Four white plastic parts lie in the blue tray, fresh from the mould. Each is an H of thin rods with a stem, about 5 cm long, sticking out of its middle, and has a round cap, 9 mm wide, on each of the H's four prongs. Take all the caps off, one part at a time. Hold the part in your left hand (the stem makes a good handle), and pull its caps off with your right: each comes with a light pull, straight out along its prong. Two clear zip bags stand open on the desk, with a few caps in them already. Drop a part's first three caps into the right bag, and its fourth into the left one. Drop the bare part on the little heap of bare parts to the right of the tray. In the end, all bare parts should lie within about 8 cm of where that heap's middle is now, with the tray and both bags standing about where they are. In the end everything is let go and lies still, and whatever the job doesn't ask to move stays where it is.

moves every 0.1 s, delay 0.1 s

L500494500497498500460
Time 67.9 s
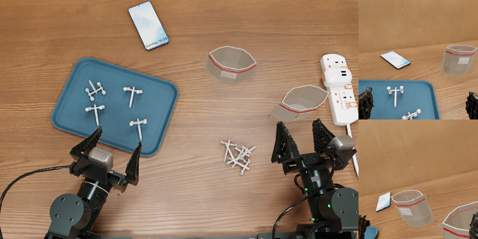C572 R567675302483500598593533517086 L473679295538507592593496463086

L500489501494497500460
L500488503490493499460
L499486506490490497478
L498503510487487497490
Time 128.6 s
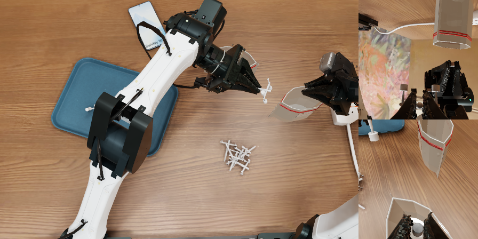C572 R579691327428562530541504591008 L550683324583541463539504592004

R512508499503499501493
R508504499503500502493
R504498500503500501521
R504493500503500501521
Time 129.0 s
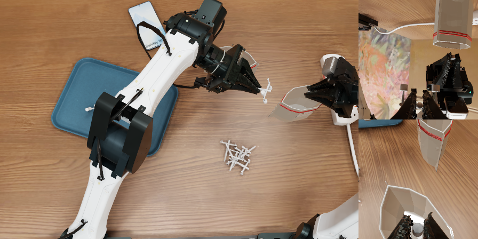C572 R581694327427562530540503592013 L550683324583541463539504592004

R495487498503500501515
R487481497504500501500
R477472493504500501500
R468465490504500502500
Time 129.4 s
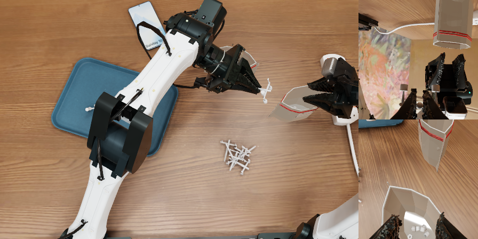C572 R579692326428562530540502592028 L550683324583541463539504592004

R460459487503500501500
R455458485
R452457483499502502500
R453458482498503502500
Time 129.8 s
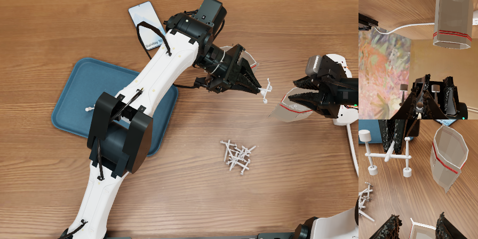C572 R564681322427562530536497593028 L550683324583541463539504592004

R461469486497504502500
R471481490496505501500
R480491492495505501500
R485495493495504501500
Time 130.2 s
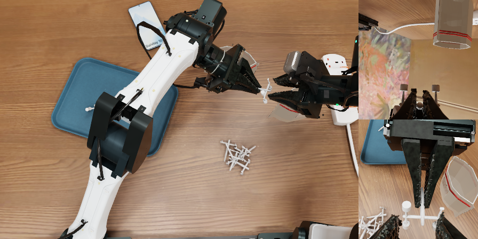C572 R552673319427561530537498593028 L550683324583541463539504592004

R490498496497503501500
R493500498498503500500
R495502498
R495503498
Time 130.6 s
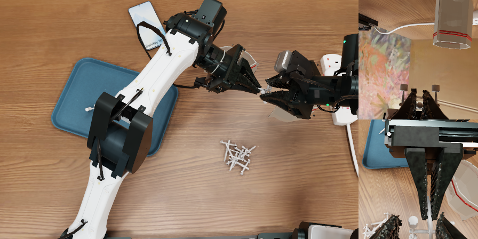C572 R550674319428562530539501592028 L550683324583541463539504592004

R496502498
R496502498
R497501498
R498499497
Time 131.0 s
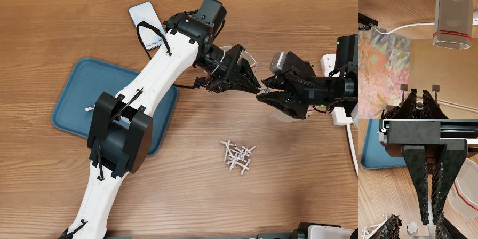C572 R548677320428562530540501592028 L550683324583541463539504592004

R499497497
R499496497
R499496497
R499496497
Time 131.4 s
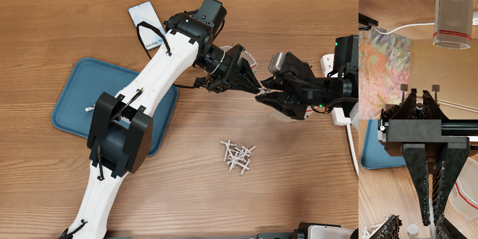C572 R548677319428563530540502592028 L550683324583541463539504592004

R500496498
R500498499
hold
hold
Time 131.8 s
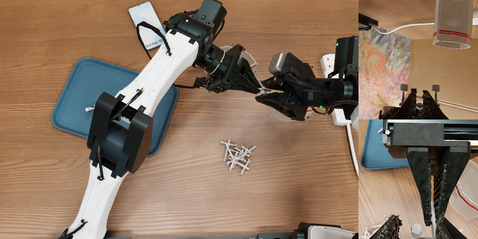C572 R548676319428562531540501592028 L550683323583541463539504592004

hold
R500500500499500500472
R500500500499500500472
R500500500499500500493
R501500501500500500493
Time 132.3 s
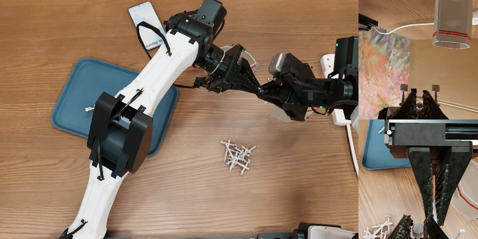C572 R548676319428563531540501592008 L550683324583541463539504592004

R501500501500500500493
R498491503
R496482506
R494478508
R491478510 L499502502
R492479509500499502493 L499504502
R494480508 L499504502
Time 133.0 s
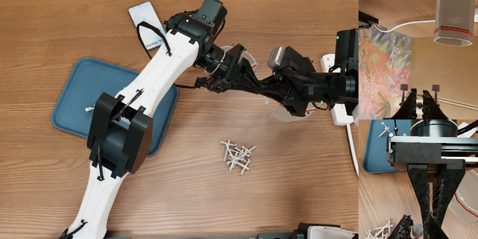C572 R546670319429563530540501592008 L550682323584540463539504592004

R504475506 L499504502
R512469503501500503493 L499503502
R523485504502500503493 L500503501
R531503507504499503493 L500502501
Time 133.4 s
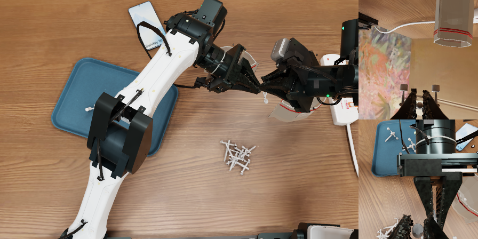C572 R547664318428564528541506591008 L550683323583541463539504592004

R532517507502498503493 L500502501
R531524508503497503493
R529528509504497503493
R529532508504497503493
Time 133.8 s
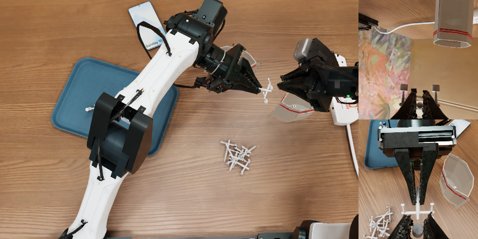C572 R559669321428563530543506590008 L550683323583541463539504592004

R522526507503497503493
R522525508504497502493
R524527509504497502493
R529532509504498503493
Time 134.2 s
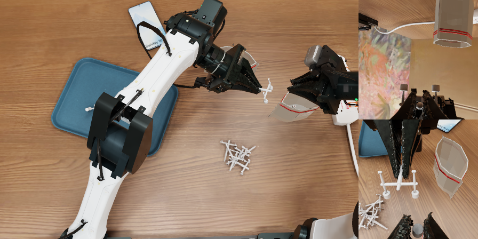C572 R566677322428563529542505591008 L550683323583541463539503592004

R524528507503498503493
R525525508505498502493
R527523511506498501493 L500502500
R526521512506499501493 L500503500
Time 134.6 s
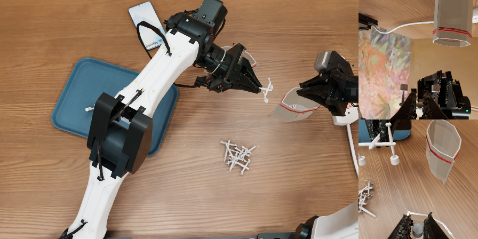C572 R575687325428563529541505591008 L550682323583541463539503592004

R524518511505499501493 L500503500
R522514511506499500493 L500502500
R517508510506499500493 L500502500
R511503508505499501493 L500502500
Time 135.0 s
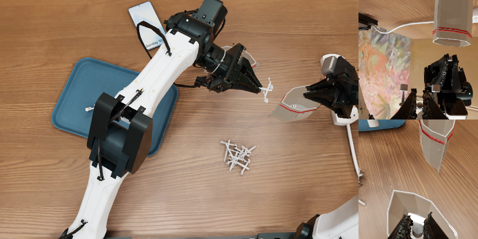C572 R581693326428562529541504591008 L550682324583541463539503592004

R507498507505499501521
R506495507504500501521
R497494502504500503515
R487492497504500504500
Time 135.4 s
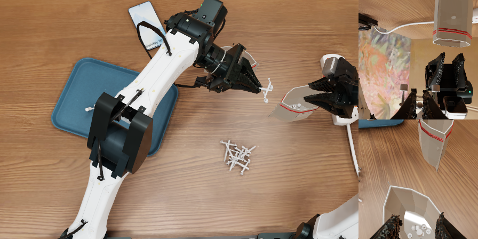C572 R581693326428562530540503592028 L550683324583541463539503592004

R474488490505500508500
R465484484505500510500
R459479483505500513500
R458479482505501514500
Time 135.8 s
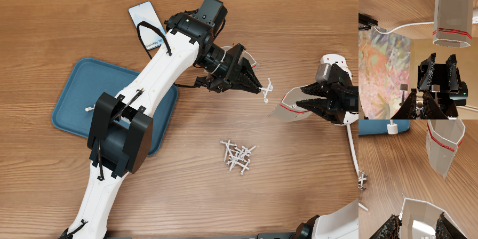C572 R574692322425558531539500592028 L550683324583541463539503592004

R461481483504501515500
R464483486502501514500
R469485491501501513500
R473488493499501511500
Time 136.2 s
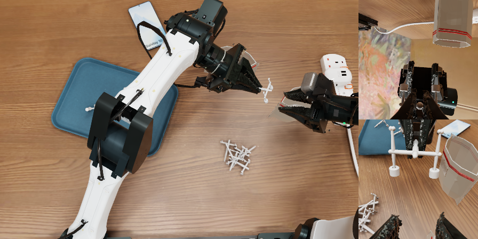C572 R562688318420549535539496592028 L550683324583541463539503592004

R478489493498501510500
R483491493497501509500
R486494496497501508500
R487496499498500506500
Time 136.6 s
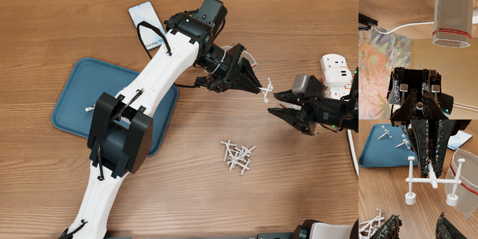C572 R556686317418545536540498592028 L550683324583541463539503592004

R487497500498500505500
R488497500498500504500
R489497499498500504500
R491498499498500504500
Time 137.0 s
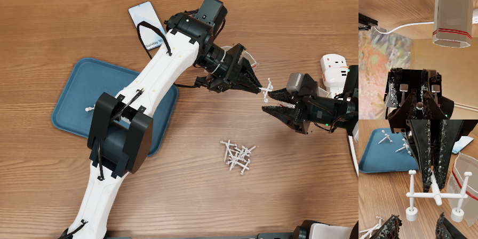C572 R553686318417543536540500592028 L550683324583541463539503592004

R494499498499500503500
R496499498
R497498497
R497497498
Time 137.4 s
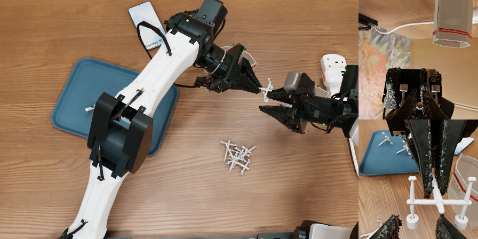C572 R552686318417543536541501591028 L550683324583541463539503592004

R497497498
R497498498
R498498498
R498498498
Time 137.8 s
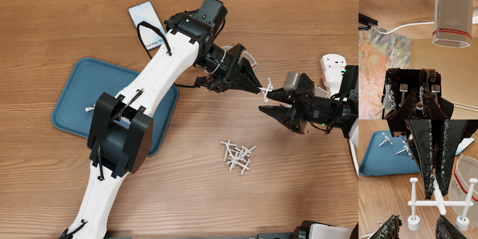C572 R552686318417543536540501591028 L550683324583541463539503592004

R499498499
hold
hold
hold
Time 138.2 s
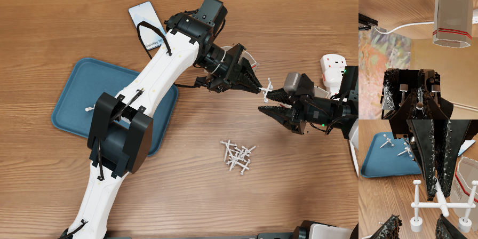C572 R552686317416541536540502592028 L550683324583541463539503592004

hold
hold
R500500500500500500472
R500500500500500500472
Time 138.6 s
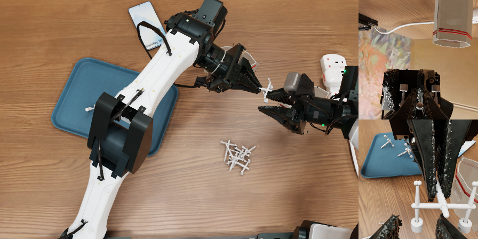C572 R551686317416541536540502592018 L550683324583541463539503592004

R500500500500500500493
R501500501500500500494
R501500501500500500494
hold
R504508500
R508516500499501501493
R509520498
R510524496497501502494
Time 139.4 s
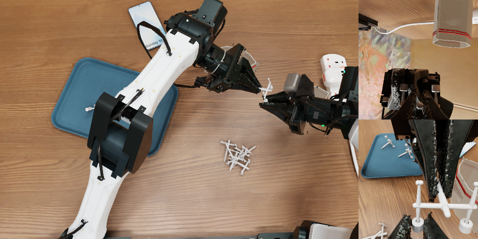C572 R552686317415540535539501592008 L550683324583541463539503592004

R511525496
R511522496
R515515497
R520509499502500500494
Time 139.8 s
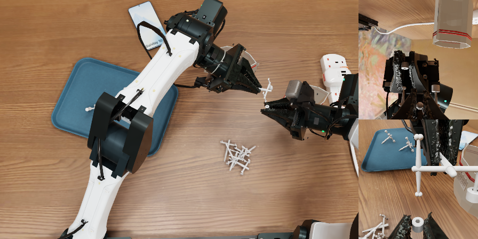C572 R555693315415540535540504592008 L550683324583541463539504592004

R530500500502500497494
R539489505505500494494
R544490519508499490494
R544499528508497487493
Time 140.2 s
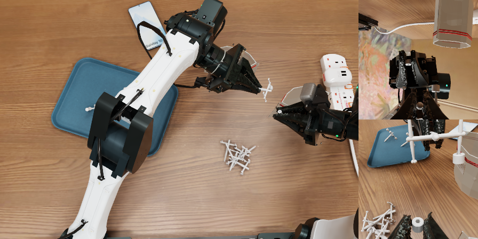C572 R562692313415541534542511590008 L550683323583541463539504592004

R540507528505497487494
R540511526502497486494
R542510525500498486494
R537510522499499488494
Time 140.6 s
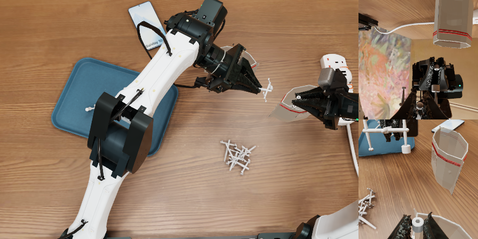C572 R575691323419549533541505591008 L550683323583541463539504592004

R531511517499499489493
R521510509499499492494
R515508504499499495494
R511506501499500496521
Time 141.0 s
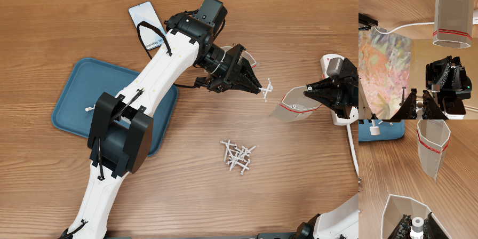C572 R580692327422554533540502592008 L550683323583541463539504592004

R510504502499500497522
R498498500500500499515
R486493498502500501500
R473489495503501504500
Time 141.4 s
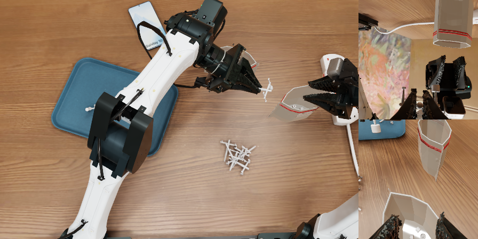C572 R580692327422554533540501592028 L550683323583541463539504592004

R461482492502501508500
R464481493500501509500
R467483494499502509500
R471487495498502509500
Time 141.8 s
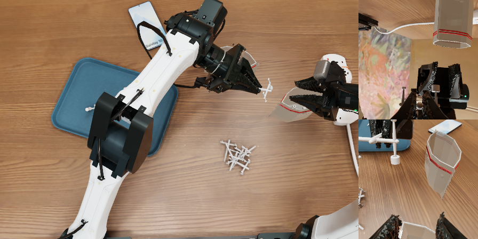C572 R569688325420548536539496592028 L550683323583541463539504592004

R472489494497502509500
R476490496496501508500
R481492496496501507500
R485495498496501505500
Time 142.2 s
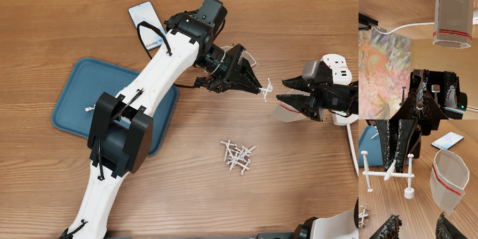C572 R561685325417543536539498592028 L550683323583541463539504592004

R487497499496502504500
R488499500497501503500
R489500500496501502500
R490500500496501502500
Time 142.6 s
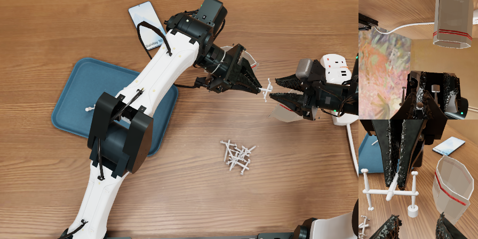C572 R558685325416542536539499592028 L550683323583541463539504592004

R490501501497501501500
R493501500
R496501499497501501500
R499500499
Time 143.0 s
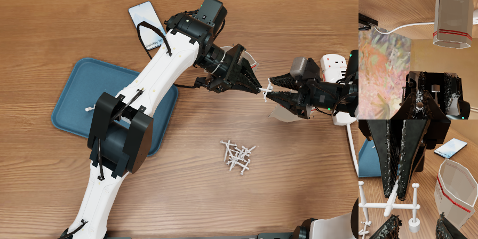C572 R555685326416541535539500592028 L550683323583541463539504592004

R499500499
hold
hold
hold
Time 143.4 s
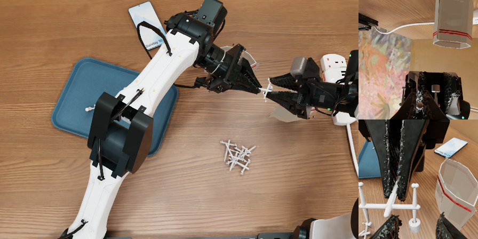C572 R555685326416541535539502592028 L550683323583541463539504592004

hold
hold
hold
hold
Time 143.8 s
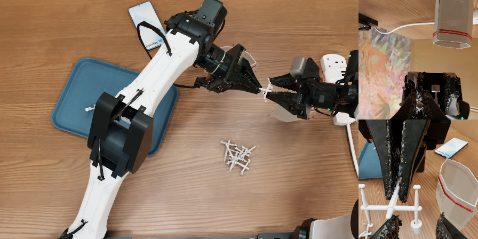C572 R555685326416541535540502592028 L550683323583541463539504592004

R500501500500500499472
R500501500500500499472
R500501500500501499493
R501501500500501499493
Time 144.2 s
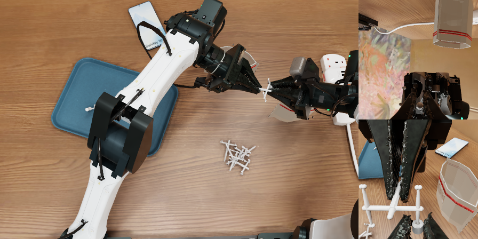C572 R555685325416541535539502592008 L550683324583541463539504592004

R501501500500501499493
R505509500499501500493
R509518499498501501493
R511522498
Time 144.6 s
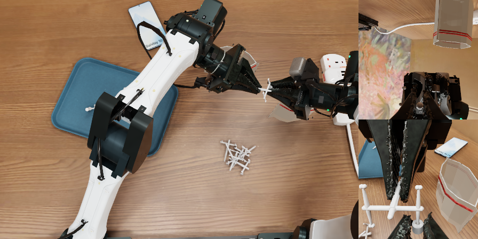C572 R555686325416541536540502592008 L550683323583541463539504592004

R510525497499500502493
R512526495499500502493
R512523494
R519514496
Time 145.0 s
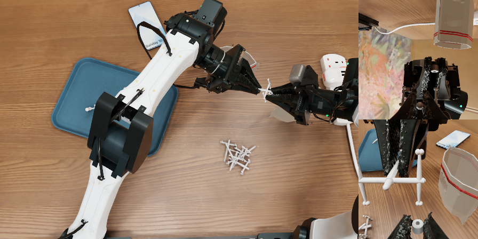C572 R557692324416542535540503592008 L550683323583541463539504592004

R524506497502500502493
R520497505505500502493 L498499495505502502497
R514488516509499501493 L495499490509504504497
R502489520507498501493 L493506484514507507497
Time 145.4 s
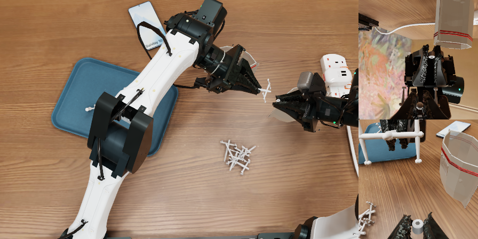C572 R562695322417543535541506591008 L549684323583542463539504592004

R494494522504498501493 L493511478518509509497
R490498522 L493516475522511510497
R487499521 L492521475524513511497
R487499522497501502493 L491523476525513512497
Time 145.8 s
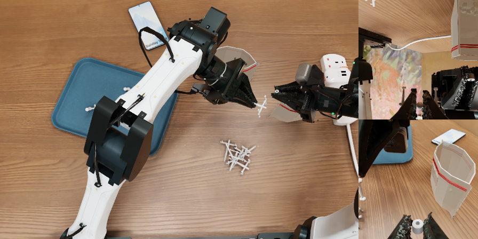C572 R560693327416542536539499592008 L547689313573555460550496587004

R487499523497501502493 L490525477525513512497
R484500527496502502493 L489525477525513513497
R482501531496502502493 L489525477525513513497
R478501534494502502493 L489524480524513513497
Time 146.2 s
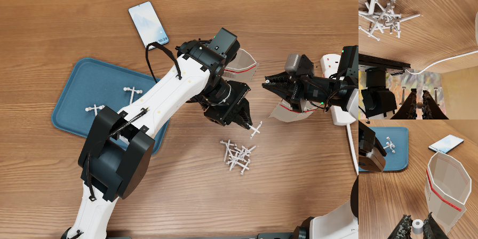C572 R554692334416541536538497592008 L545697304561570464563485576004

R476501536494502501493 L489523483522512512497
R481502531494503501493 L490518491518509510497
R484503529495503501493 L492519498515507509497
R487503527495503501493 L494518503513505508497
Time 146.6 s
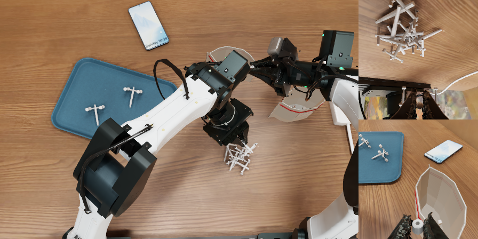C572 R546691343416541535538499592008 L543704297550581468573481566004

R488503526496502501493 L495518504512505507497
R489503523497502500493 L495517503510504507497
R492503520 L496515503509504506497
R494503517 L496513503507503505497
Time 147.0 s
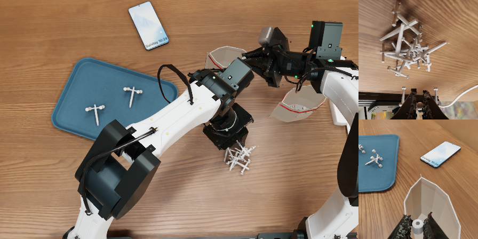C572 R542691348416541535539501592008 L542707297545585472576480562004

R495502515 L497512503506502504497
R495502514 L498512502505502504497
R494501514 L499513502505502504497
R494501514 L500513501504502504497
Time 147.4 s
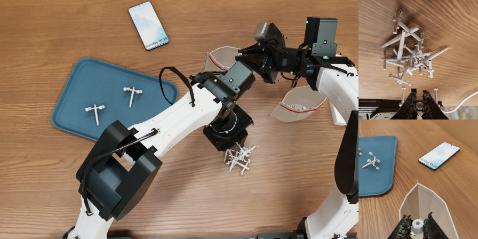C572 R540691350416542535540502592008 L542709297543586474578479559004

R494501514 L499514501504502504497
R496502512 L498514502503502504497
R498503510 L497513502503501504497
R500503510 L497513502503501504497
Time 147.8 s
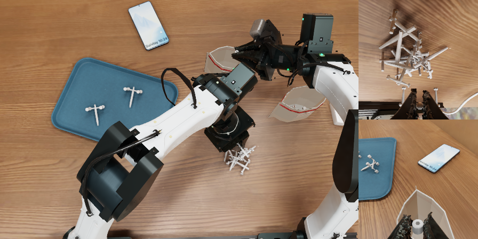C572 R538690351416542535540502592008 L542710297543587475579478558004

R501503509 L497513501502501504497
R500503509 L498512502502501504497
R500503509 L498512502502501504497
R500503507 L498511501502501503497
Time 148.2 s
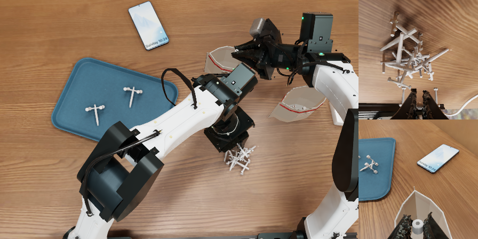C572 R538691353416542535540502592008 L542710297542587475579478557004

R500502504 L498509501
R500500502 L497509502
L496507500
hold
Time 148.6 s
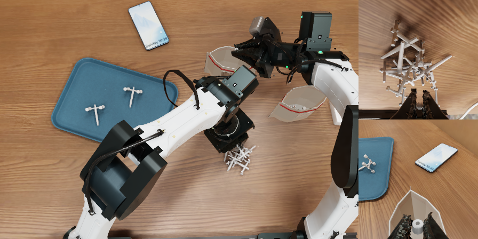C572 R538691353417542535540502592008 L542713298539589477580480556004

L501496500
L502495500
L501495500
L502495500
L502496500
L501496500
L502496500
L501496500
L501496500
R500500500501500500521 L501496500500499499521
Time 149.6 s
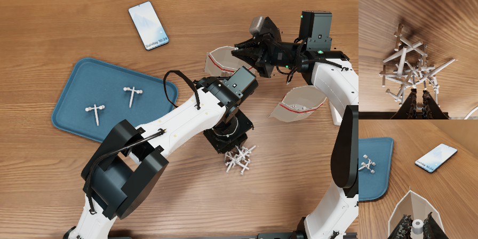C572 R538691354417542535540502592008 L541714298539589476580480556004

R500500500501500500521 L501496500500499499521
R500501499500500500515 L501497500500499499514
L501497501
L500497501
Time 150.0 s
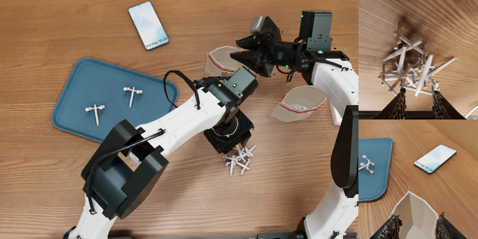C572 R538691354417542536540501592028 L542714297539589476580480556024

L500497501
L499487502504501500500
L498477502507502501500
L495466504511504501500
